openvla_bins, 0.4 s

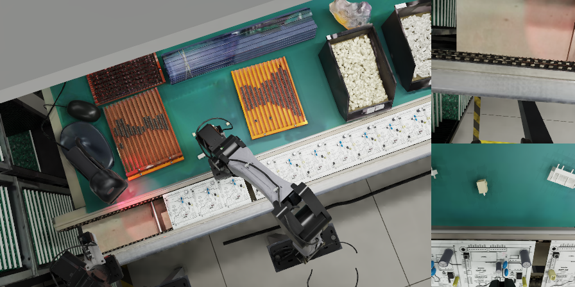R 39 75 1286, 3 22 98, 94 -34 5, 5. L -301 340 1191, -7 4 100, 91 -41 8, 30. Camera 1337, 0 -19 -98

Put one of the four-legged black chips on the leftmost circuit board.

101 154 127 128 127 127 0 128 128 128 128 128 128 83
